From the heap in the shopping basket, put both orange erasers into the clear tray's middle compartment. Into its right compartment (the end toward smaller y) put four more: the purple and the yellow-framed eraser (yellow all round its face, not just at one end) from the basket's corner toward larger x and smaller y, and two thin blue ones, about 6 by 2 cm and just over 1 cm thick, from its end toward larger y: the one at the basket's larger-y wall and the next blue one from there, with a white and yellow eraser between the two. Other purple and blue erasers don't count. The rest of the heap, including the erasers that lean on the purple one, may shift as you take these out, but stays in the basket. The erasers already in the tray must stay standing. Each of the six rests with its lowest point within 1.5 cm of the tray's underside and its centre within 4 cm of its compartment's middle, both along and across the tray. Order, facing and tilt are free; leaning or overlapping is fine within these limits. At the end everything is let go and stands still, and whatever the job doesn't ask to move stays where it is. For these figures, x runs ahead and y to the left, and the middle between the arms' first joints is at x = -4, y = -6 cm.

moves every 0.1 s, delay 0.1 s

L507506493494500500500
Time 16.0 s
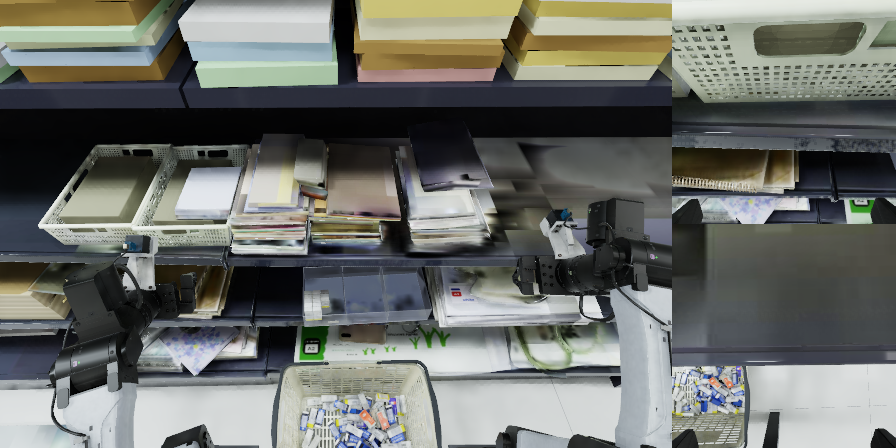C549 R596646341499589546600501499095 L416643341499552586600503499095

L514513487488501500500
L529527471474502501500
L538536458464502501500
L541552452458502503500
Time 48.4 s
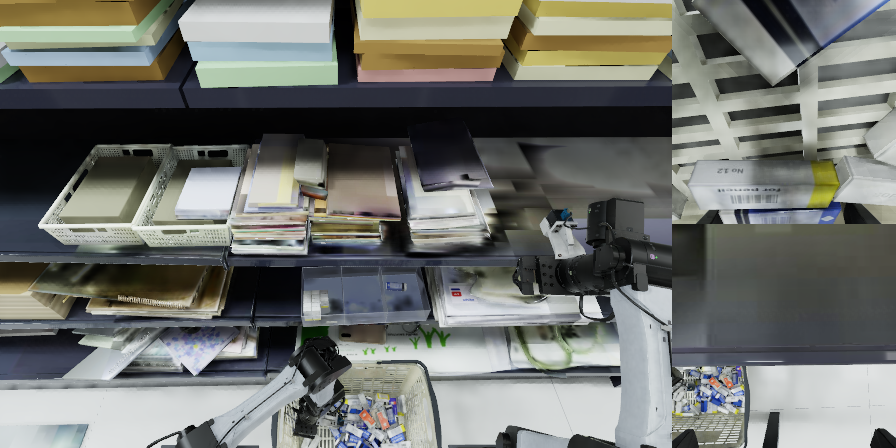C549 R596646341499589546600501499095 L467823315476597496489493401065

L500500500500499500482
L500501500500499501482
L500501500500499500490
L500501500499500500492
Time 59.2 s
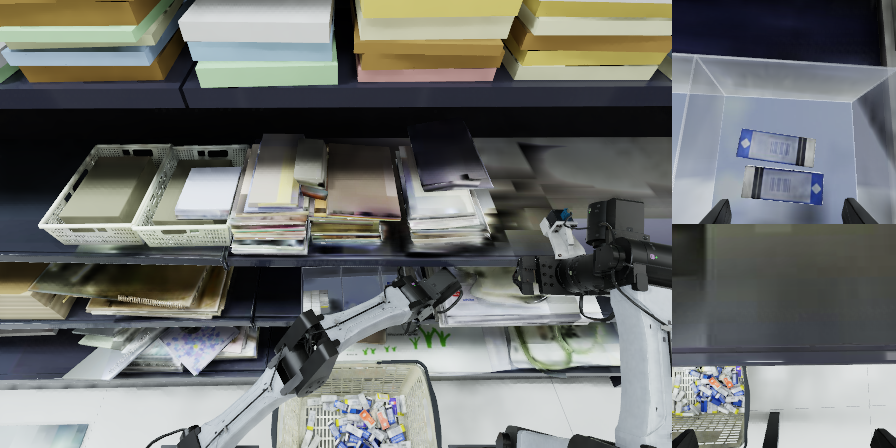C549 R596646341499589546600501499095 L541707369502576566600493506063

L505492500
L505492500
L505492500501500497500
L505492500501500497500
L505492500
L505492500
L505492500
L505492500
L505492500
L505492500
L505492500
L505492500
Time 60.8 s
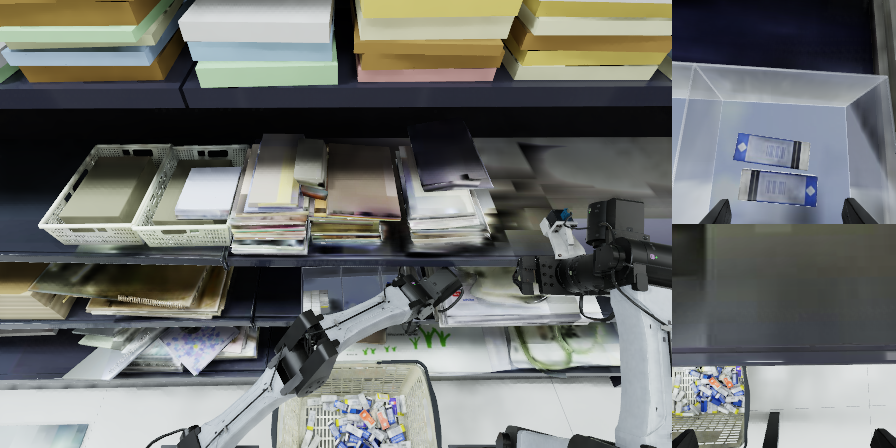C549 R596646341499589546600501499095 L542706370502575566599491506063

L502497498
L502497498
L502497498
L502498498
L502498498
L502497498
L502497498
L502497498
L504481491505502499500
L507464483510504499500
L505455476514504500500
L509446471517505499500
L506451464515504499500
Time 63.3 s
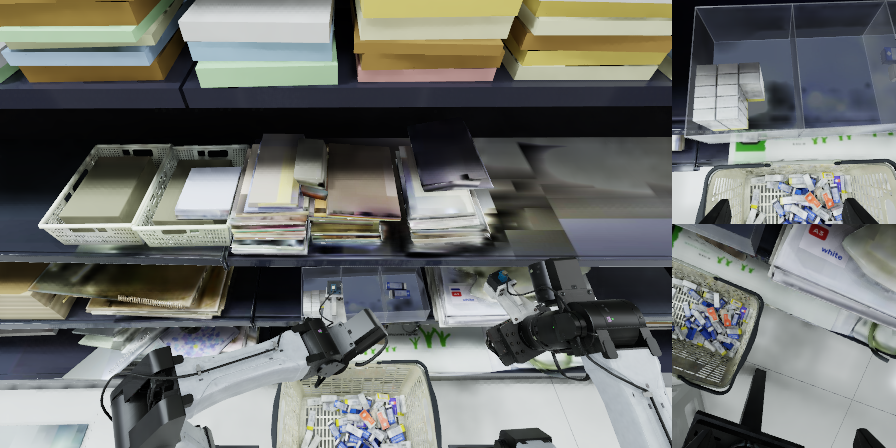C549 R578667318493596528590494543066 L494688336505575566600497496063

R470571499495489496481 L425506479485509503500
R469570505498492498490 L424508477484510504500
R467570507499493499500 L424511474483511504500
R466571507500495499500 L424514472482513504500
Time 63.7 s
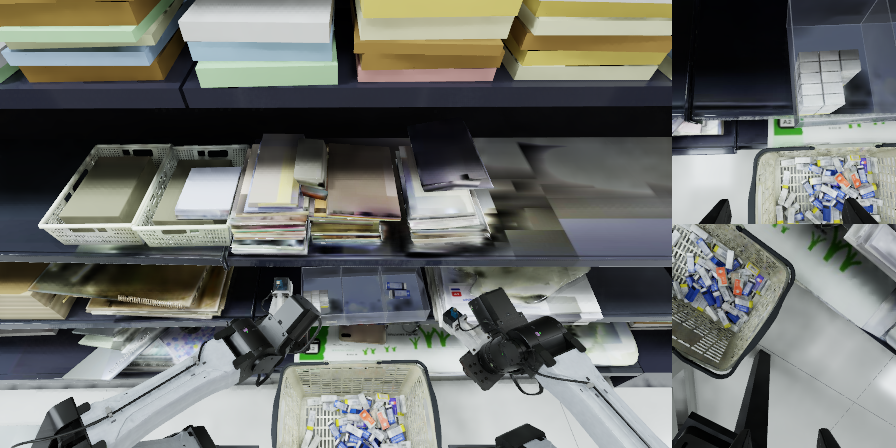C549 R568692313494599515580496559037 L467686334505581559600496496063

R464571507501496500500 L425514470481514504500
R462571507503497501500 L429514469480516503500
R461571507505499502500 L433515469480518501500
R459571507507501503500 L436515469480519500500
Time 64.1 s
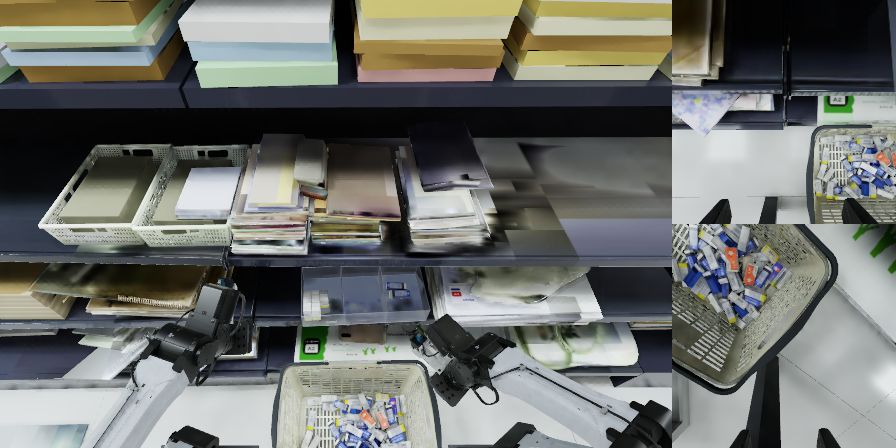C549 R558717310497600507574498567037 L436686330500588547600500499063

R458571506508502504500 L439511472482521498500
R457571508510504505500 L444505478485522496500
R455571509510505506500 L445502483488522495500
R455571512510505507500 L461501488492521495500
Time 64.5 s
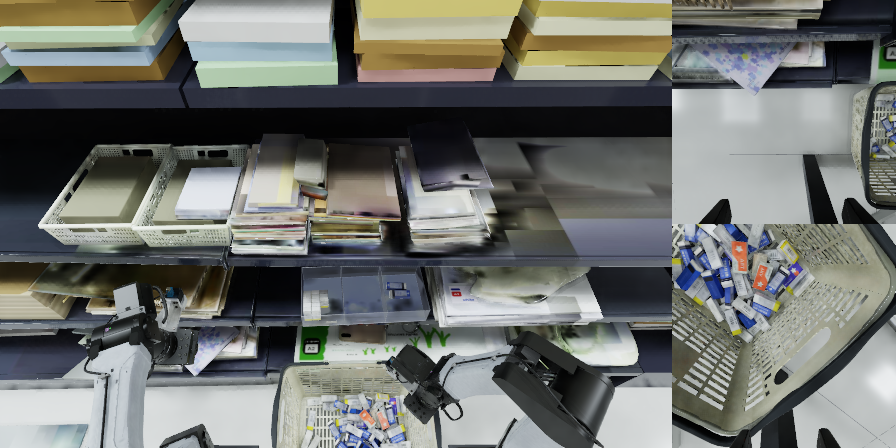C549 R549742307500600506571496570037 L408689322499596529600502497063

R454570514510505508500 L474499492495519495500
R450570518510505509500 L494498497499516496500
R451570518508504509500 L505498500501511495500
R457571515506504507500 L511499500501507494500
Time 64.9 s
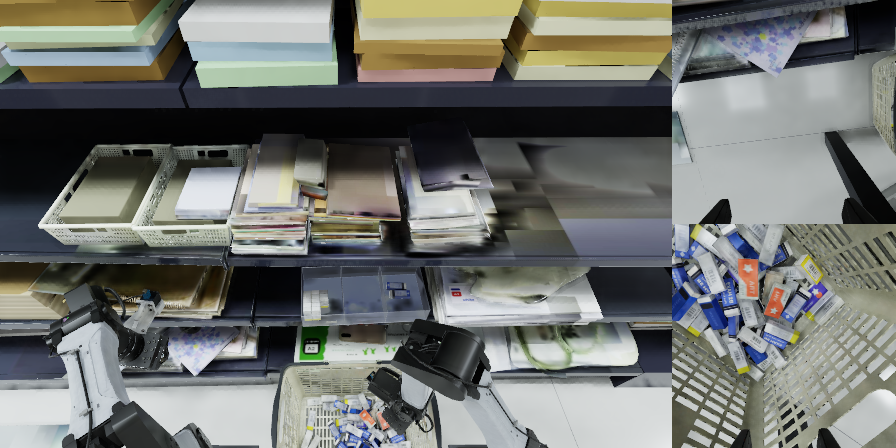C549 R538768307499600509572495569037 L395689319501598521599502485063

R464571512504503505500 L511499500501505494500
R474561508502503503500 L510499501502503494500
R482551504 L510499502502502494500
R492535501 L510499502502501494500
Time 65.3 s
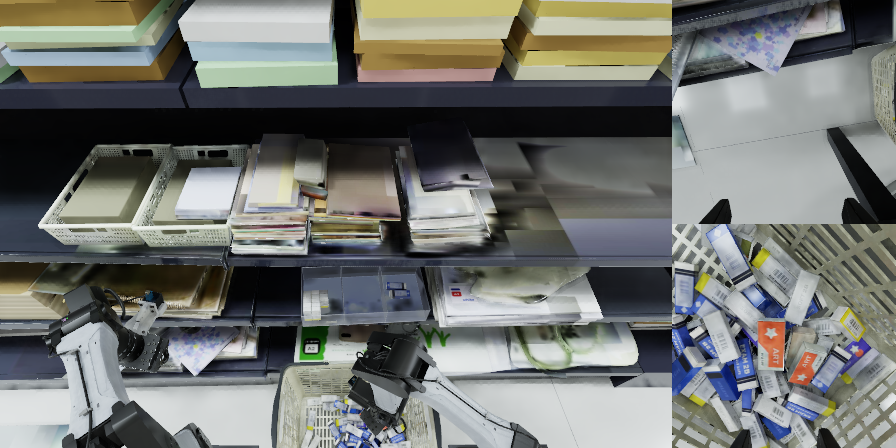C549 R525790312493599513574497567037 L396689319502598520598502481063

R498527497 L510499502502501494500
R503520495498500497500 L510499502502501494500
R505517494498500497500 L509499502502501494500
R507512493498500497500 L510499502502501494500
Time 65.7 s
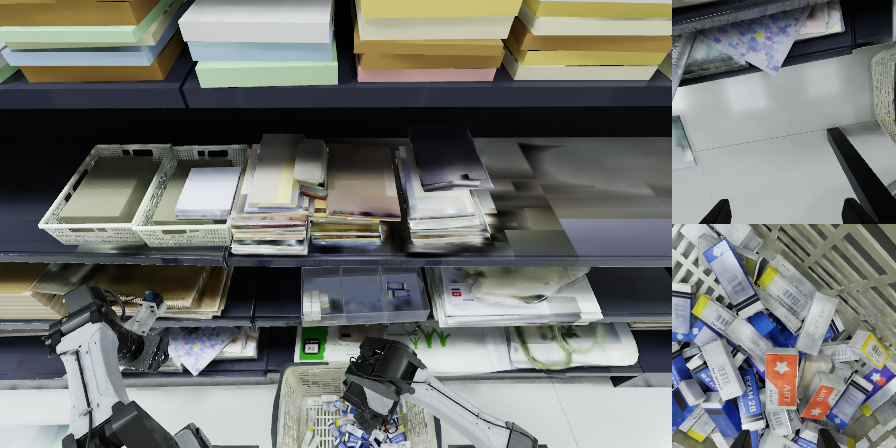C549 R521798313491599514575498566037 L396689319502598520598502481063

R510509492498500496500 L510499502502501494500
R511507491498500496500 L510499502502501494500
R510507492498500496500 L510499502502501494500
R511507491498500496500 L510499502502501494500
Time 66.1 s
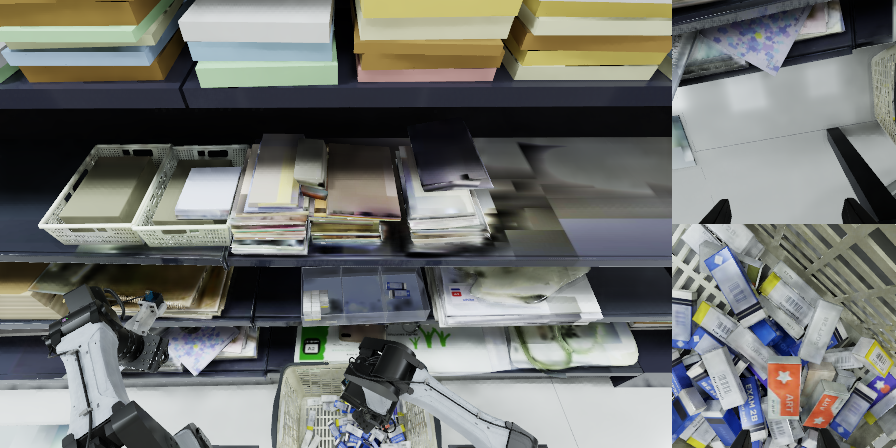C549 R520799314491599514575498566037 L396689319502598521598502481063

R511507491498500496500 L508499502501501495500
R512507491498500496500 L506499501501501496500
R512507491498500496500 L503499501
R512507490498500496500
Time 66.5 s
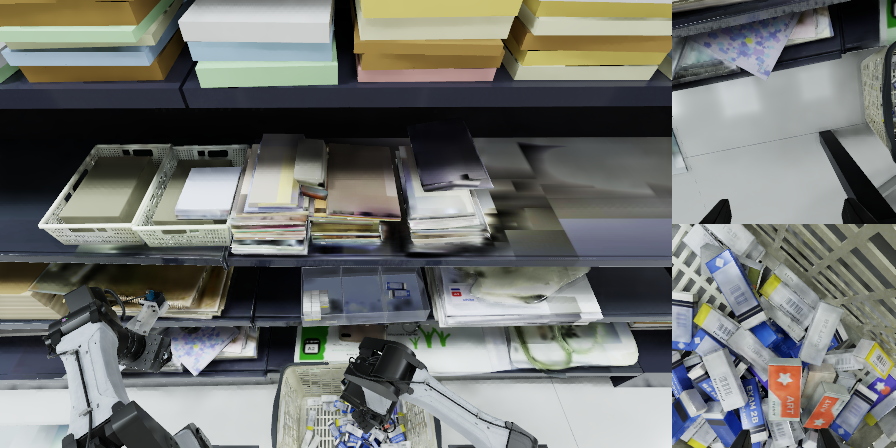C549 R520799314490599514575498566037 L398689319506597522598498480063

R512507491498500496500
R512507491498500496500
R512507491498500496500
R512507491498500496500
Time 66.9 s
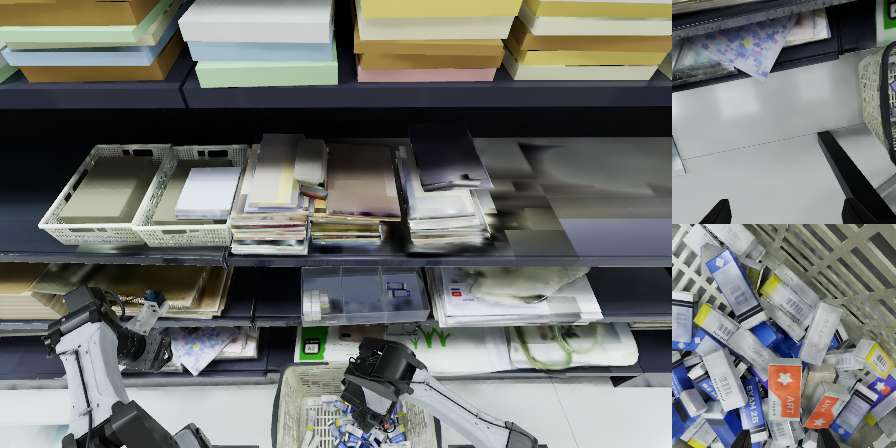C549 R520799314490599514575498566037 L398689319507597522598497480063

R512507491498500496500
R511506492498500496500
R507503494
R504501497
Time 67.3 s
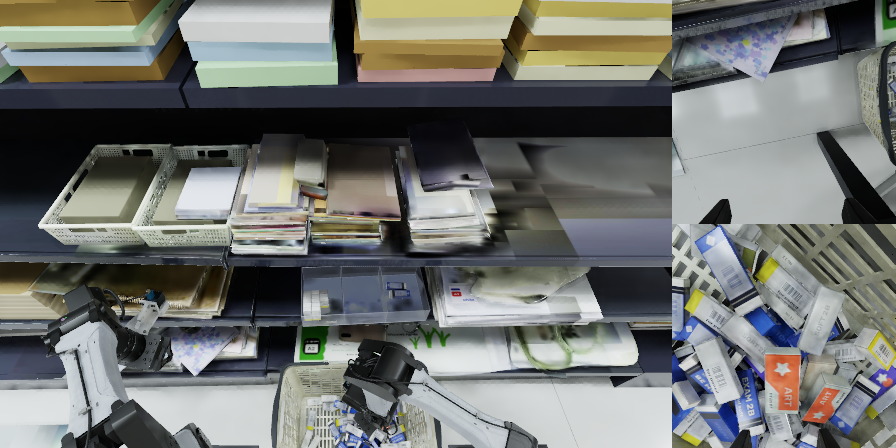C549 R522800312493599512575497567037 L398689319508597522598497480063

R502500499
hold
R502500499
R500511501500499499500
R498523503500497499500
R499527504
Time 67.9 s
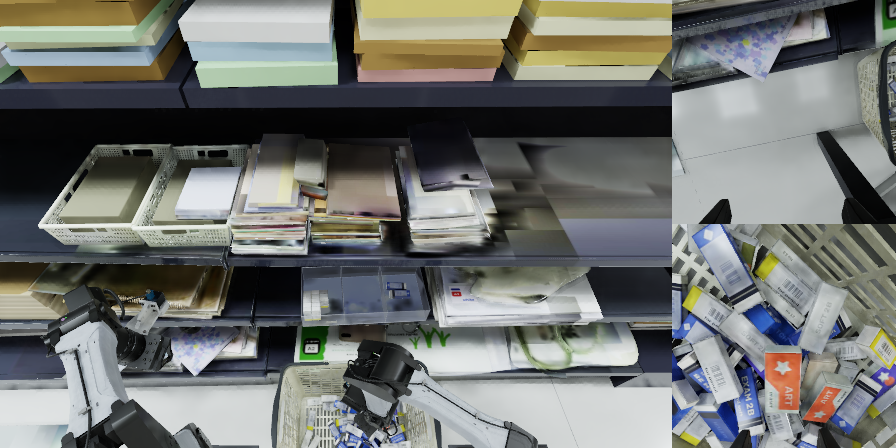C549 R522802312493599512575497567037 L398689319508597522598497480063

R501524503
R502512503
R501505503
R501500503
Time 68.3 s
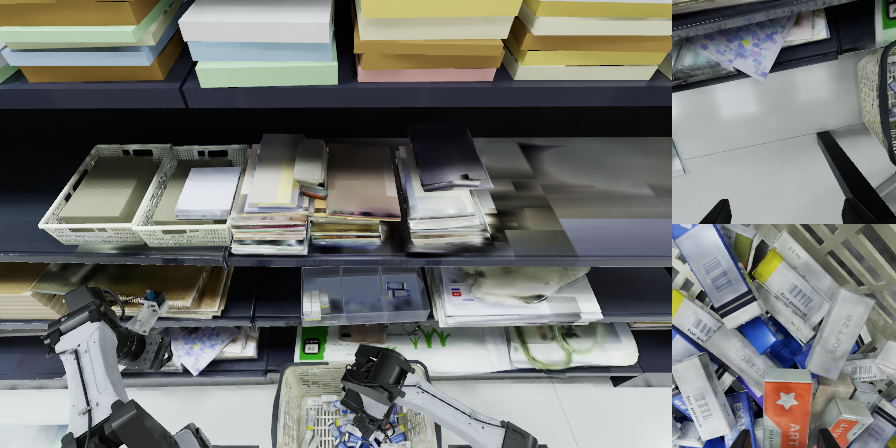C549 R522809312494599512574497568037 L398689319508597522598497480063

R501500502
R501500502
R501500502
R501500502
R501500502
hold
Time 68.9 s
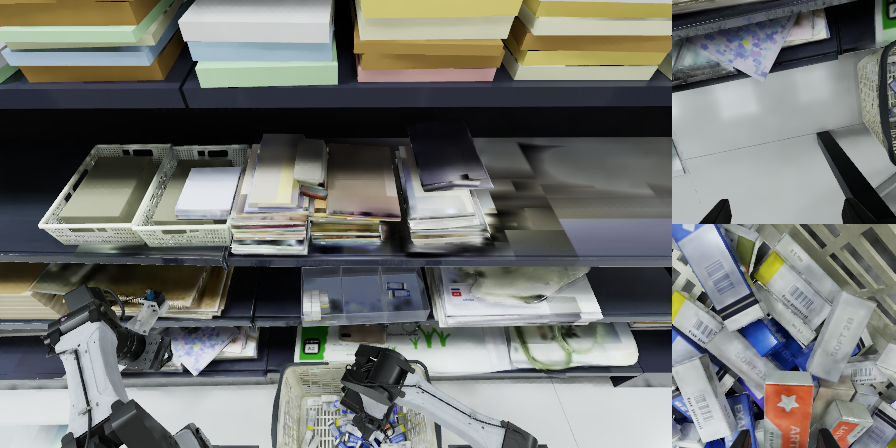C549 R522810312493599512573497568037 L398689319508597522598497480063

hold
hold
hold
hold
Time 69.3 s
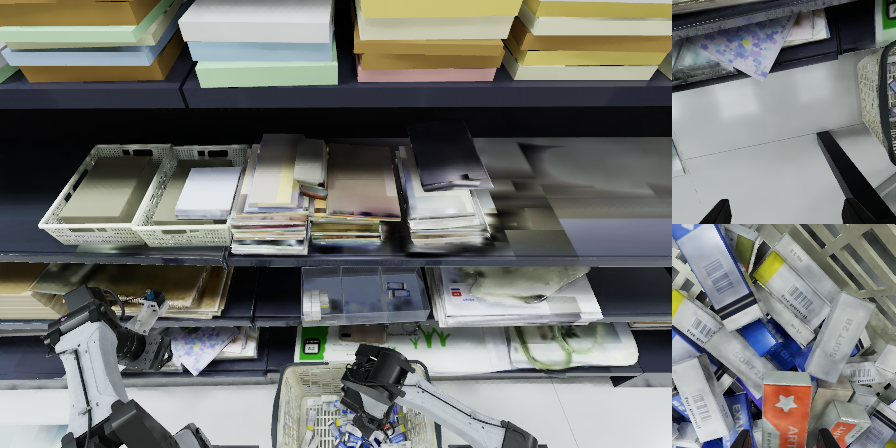C549 R522810313494599512572496569037 L398689319508597522598497480063

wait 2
R499507501500502501500
R498514503501503501500
R498517503500503501500
R500515501
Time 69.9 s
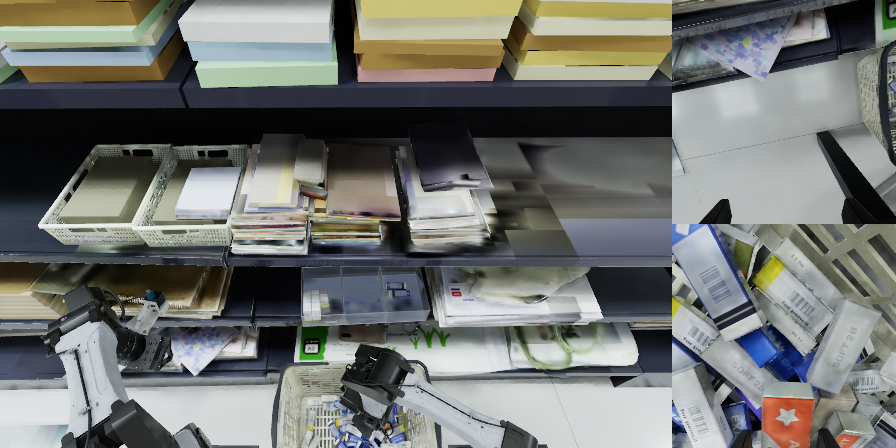C549 R521812313493599512573496569037 L398689319508597522598497480063

R500508501
R500503500
hold
hold
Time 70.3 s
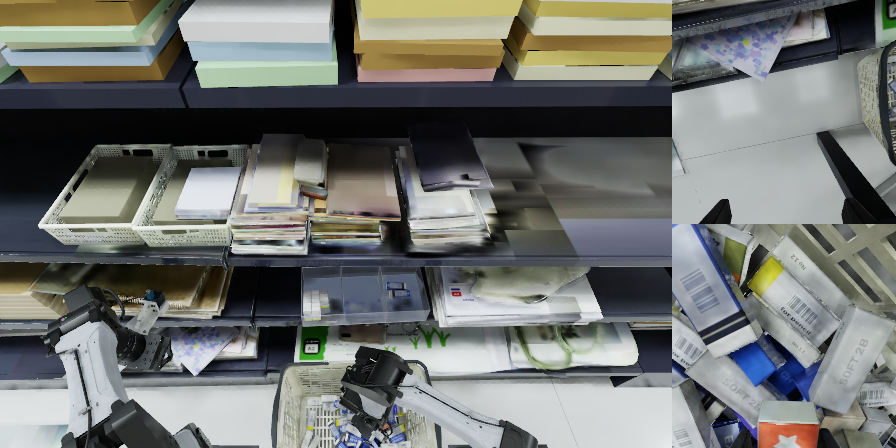C549 R521815314493599512573496568037 L398689319508597522598497480063

R501501499500502501479
R501501499500502501479
R500501499500502500488
R501501499500502500491
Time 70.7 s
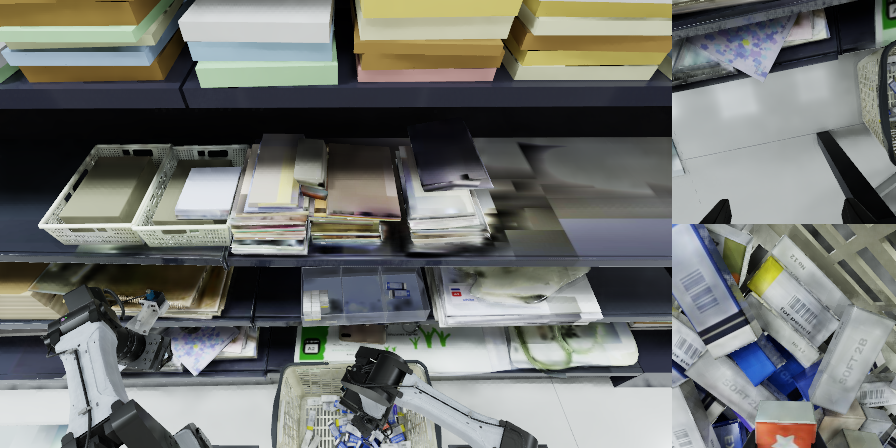C549 R521815314493599512573497568026 L398689319508597522598497480063

R496498502501502501491
R492494505501501502491
R491485503502501503490
R491476502502501503490
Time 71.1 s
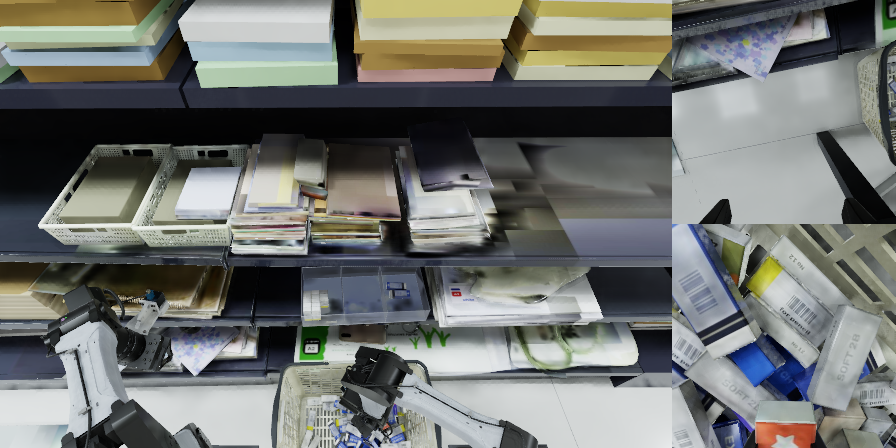C549 R521815314493599512574497568025 L398689319508597522598497480063

R490463500502501503490
R485454502503501504490
R480447501504501505490
R480444497504501504490
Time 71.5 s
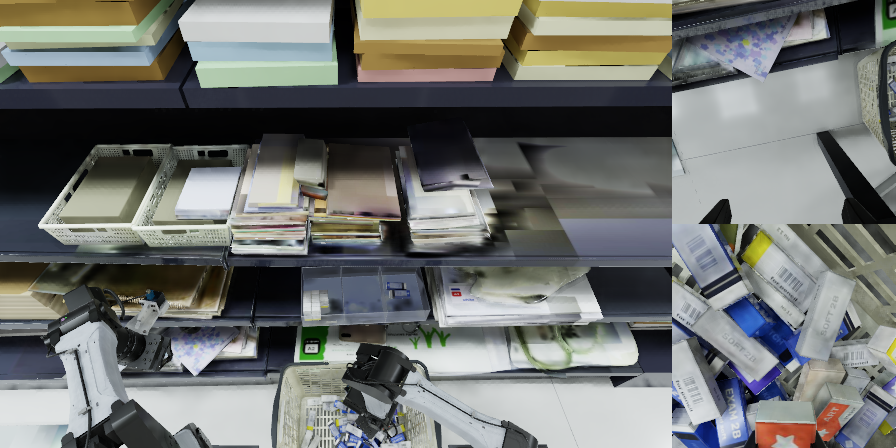C549 R524807311495599511574496567025 L398689319508597522598497480063

R484452496504501502490
R488462497504501501490
R495481498502501500490
R503495498499500499490
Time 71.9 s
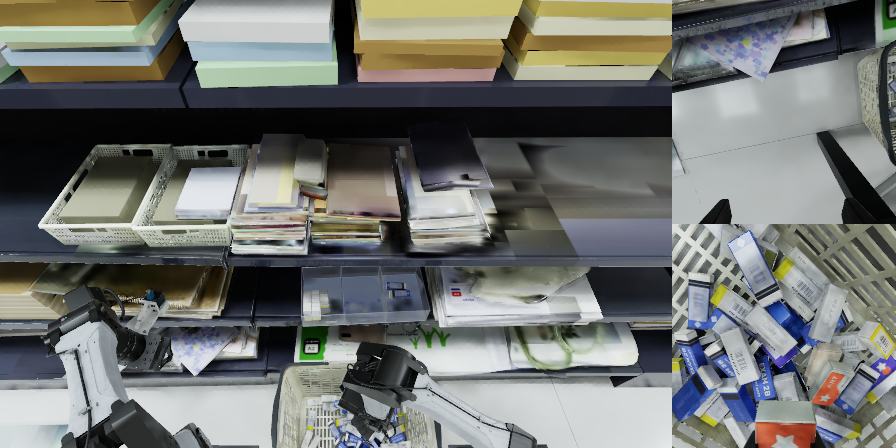C549 R520794309493599513573497568025 L398689319508597522598497480063

R503499500
hold
R499498499
R499498499
R499498499
R499498499
R499498499
R499498499
R499498499
R499498500
R499498500
hold
R499498500
R499487502503502501490
R498477504505504501490
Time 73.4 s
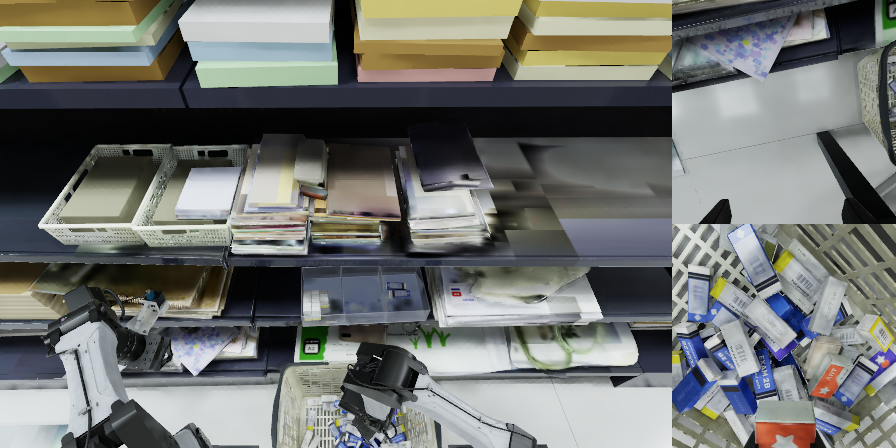C549 R521794309494599512573497568025 L398689319508597522598497480063

R494451512512509504490
R488431521518514507490
R483415527524517510490
R483412529527519511490
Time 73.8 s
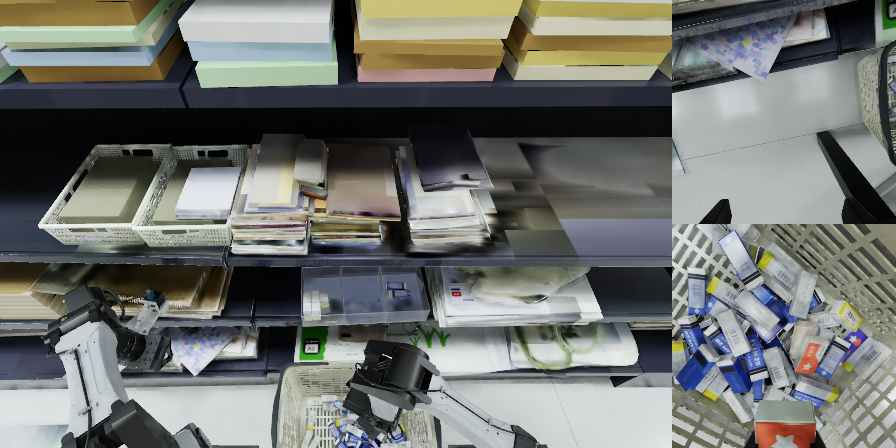C549 R523780309494598519578493562025 L398689319508597522598497480063

R490412530530521511490
R496414530531522511490
R497408532534524514490
R495401534537524517490
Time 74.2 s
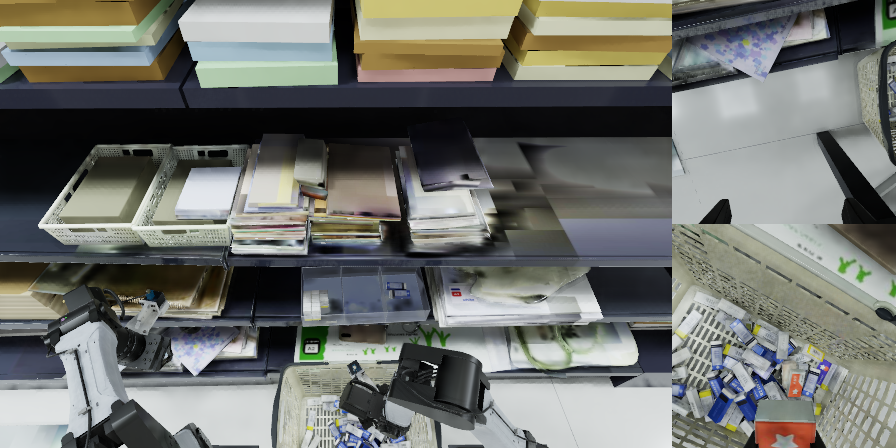C549 R518753316487588545588488547025 L398689319508597522598497480063

R493391533535524520490
R495386531533523521490
R502382525526521521490
R505380519522519520490
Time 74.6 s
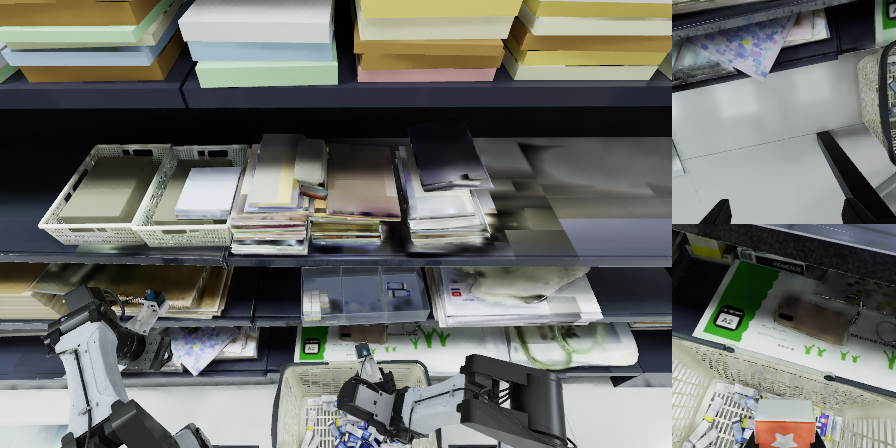C549 R514721324482567572596497527025 L398689319508597522598497480063

R506405517514515510490
R507432516508513500490
R510467524503510492490
R511485532501508491490
